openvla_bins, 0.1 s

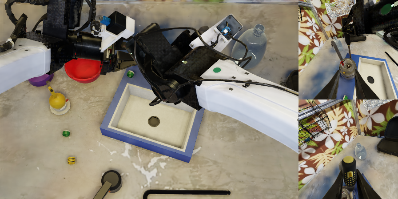R 130 -120 610, 55 -53 65, 68 73 2, 28. L -17 -103 652, 96 10 25, -1 94 -35, 33. Camera 696, 0 -48 -88

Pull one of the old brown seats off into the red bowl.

130 127 124 128 129 128 0 128 128 128 128 128 128 92
